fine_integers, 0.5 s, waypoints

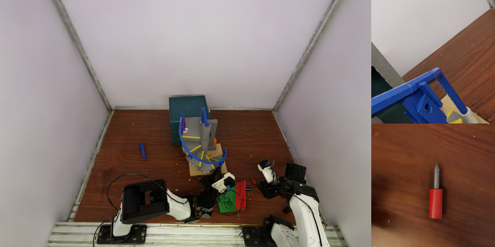R 198 -319 74, 47 17 -87, 35 -94 0, 38. L 230 -105 152, 92 -39 -1, -34 -78 -52, 0. Camera -110 35 874, 64 1 -77, 2 -100 0
19844,-31914,7353,-29036,-5317,-7785,3818,22974,-10486,15209,-19228,9873,-21378,0

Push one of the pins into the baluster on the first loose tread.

23136,-31630,3781,-29133,-5027,-8345,3800,23126,-10420,15601,-19324,9809,-21584,0
